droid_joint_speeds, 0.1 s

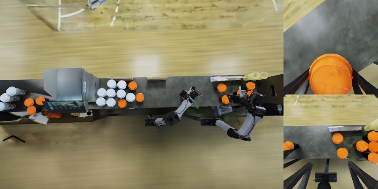R joints -13 76 100 -85 -6 -13, 270 -354 328, 48 0 -88, 1 -100 1, 92. L joints -50 109 84 -44 -4 -15, 297 -18 103, 29 -22 -93, -57 -82 2, 87. Camera 197 450 1398, 8 0 -100, 0 -100 0

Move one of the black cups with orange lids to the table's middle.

[0.00, 0.00, 0.00, 0.00, 0.00, 0.00, 0.00, 0.00, 0.01, -0.03, 0.03, -0.01, -0.01, 0.07]
